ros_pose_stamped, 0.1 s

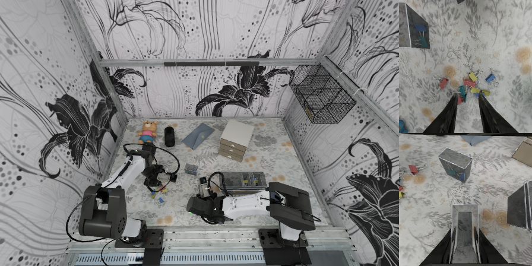R 184 35 48, 68 19 -71, 25 -97 -1, 33. L 230 238 90, 2 -26 -97, -98 20 -7, 36. Camera -123 51 882, 64 0 -76, -1 -100 0
right_pose: {position: {x: 0.1842, y: 0.0348, z: 0.0482}, orientation: {x: -0.916, y: -0.114, z: -0.380, w: 0.055}}
right_gripper: {position: 0.0330}
left_pose: {position: {x: 0.2299, y: 0.2383, z: 0.0896}, orientation: {x: 0.623, y: -0.771, z: 0.107, w: 0.076}}
left_gripper: {position: 0.0359}

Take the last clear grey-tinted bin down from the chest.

right_pose: {position: {x: 0.1847, y: 0.0343, z: 0.0363}, orientation: {x: -0.918, y: -0.118, z: -0.377, w: 0.046}}
right_gripper: {position: 0.0309}
left_pose: {position: {x: 0.2122, y: 0.2871, z: 0.0623}, orientation: {x: 0.626, y: -0.770, z: 0.118, w: 0.041}}
left_gripper: {position: 0.0360}
